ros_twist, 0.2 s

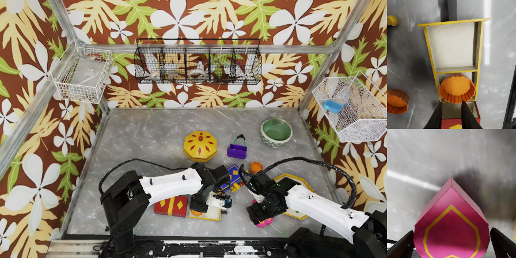R 130 -213 32, -1 0 -100, 37 -93 0, 90. L 162 36 62, 2 2 -100, -98 20 -1, 24. Camera -117 59 888, 63 0 -78, 0 -100 0

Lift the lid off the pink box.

right_twist: {linear: {x: 0.001, y: -0.002, z: 0.000}, angular: {x: -0.02, y: 0.02, z: 0.00}}
right_gripper: {position: 0.080}
left_twist: {linear: {x: -0.001, y: 0.003, z: -0.002}, angular: {x: 0.03, y: 0.00, z: 0.00}}
left_gripper: {position: 0.024}
